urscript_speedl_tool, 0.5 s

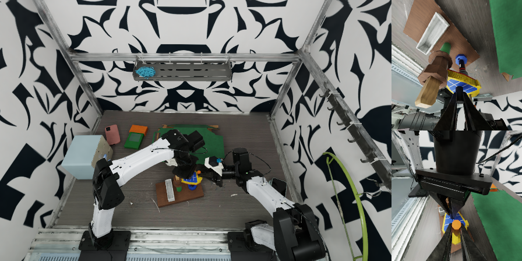R 29 730 345, -96 27 9, 10 -1 100, 13. L -20 747 341, 18 98 -9, 50 -1 87, 14. Camera 914, 1 78 62, 100 -1 0

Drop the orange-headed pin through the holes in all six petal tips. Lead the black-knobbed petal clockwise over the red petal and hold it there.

speedl(in_tool([-0.006, 0.001, 0.002, 0.00, 0.00, 0.00]), a=5) # right
rq_move(233) # right
speedl(in_tool([0.001, 0.001, 0.000, 0.00, 0.00, 0.00]), a=5) # left
rq_move(229) # left
